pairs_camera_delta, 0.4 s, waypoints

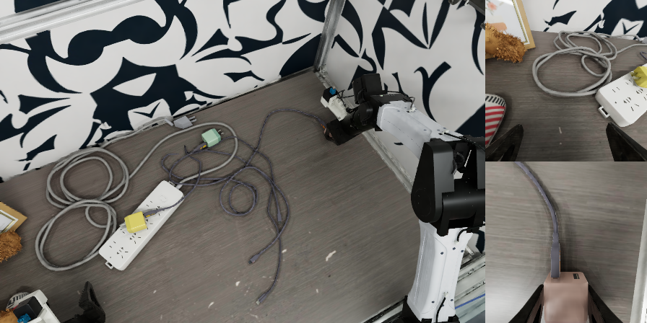R 268 -85 905, -21 13 97, 85 -47 25, 46. L -373 290 658, -32 -55 77, 91 -40 9, 95. Camera 776, -1 -47 -88

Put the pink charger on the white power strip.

R: position x=+0 y=-6 z=-12 rotation rx=-0.1 ry=+0.1 rz=+0.6 grip=-46 | L: position x=+0 y=+0 z=+0
